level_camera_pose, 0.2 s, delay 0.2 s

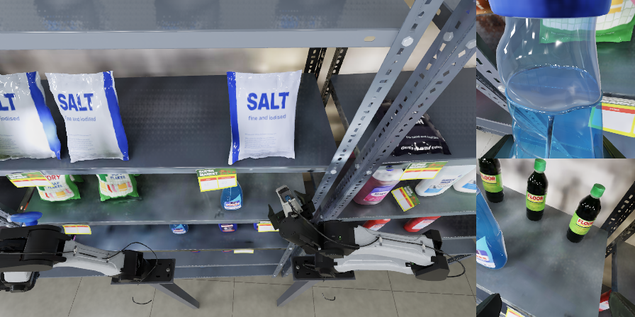R 137 782 358, -28 41 87, 89 -23 40, 92. L -719 955 287, -33 43 84, 94 20 27, 66. Camera 1358, -1 83 55, 100 1 0
R534695340472541587589477540092 L320739322467543584594520527066

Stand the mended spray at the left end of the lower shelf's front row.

L312745323469528591595518527025
